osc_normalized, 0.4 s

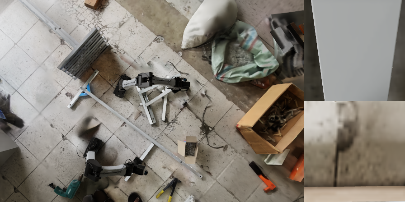R 398 -229 39, 24 -6 -97, -21 -98 1, 29. L 400 472 33, 0 0 -100, 84 -54 0, 24. Camera 326 233 1392, -3 4 -100, 91 42 -1

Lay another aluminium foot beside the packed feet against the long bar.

[-0.003, 0.002, 0.159, -0.001, -0.011, 0.000, -0.26, -0.009, -0.004, 0.135, 0.004, -0.003, 0.000, 1.00]
